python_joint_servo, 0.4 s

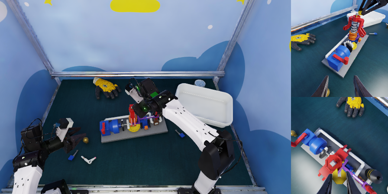R joints 37 98 93 -48 -6 -10, 350 -21 223, 42 44 -79, 74 -67 1, 22. L joints 17 42 32 -32 56 36, 233 234 198, 65 -66 -38, -71 -70 -1, 42. Camera -125 -58 883, 64 -1 -77, -1 -100 0
right.servo_j([0.651, 1.704, 1.615, -0.830, -0.102, -0.166])
right.gripper.move(0.022)
left.servo_j([0.303, 0.730, 0.564, -0.560, 0.971, 0.631])
left.gripper.move(0.042)

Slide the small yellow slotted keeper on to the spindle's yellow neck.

right.servo_j([0.651, 1.705, 1.640, -0.861, -0.140, -0.198])
right.gripper.move(0.000)
